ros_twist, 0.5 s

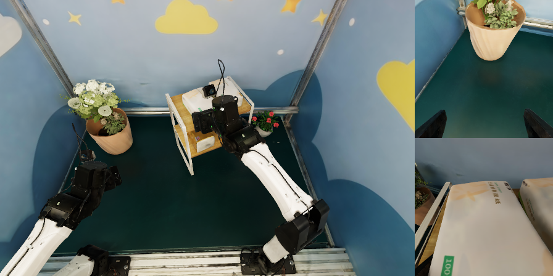R 428 -73 373, 84 36 -40, 40 -92 1, 81. L 267 303 225, 77 28 -57, 34 -94 -1, 91. Camera -96 -52 893, 62 -4 -79, -3 -100 3

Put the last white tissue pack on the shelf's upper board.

right_twist: {linear: {x: 0.014, y: 0.006, z: -0.049}, angular: {x: -0.01, y: 0.03, z: -0.02}}
right_gripper: {position: 0.059}
left_twist: {linear: {x: 0.000, y: 0.000, z: 0.000}, angular: {x: 0.00, y: 0.00, z: 0.00}}
left_gripper: {position: 0.092}
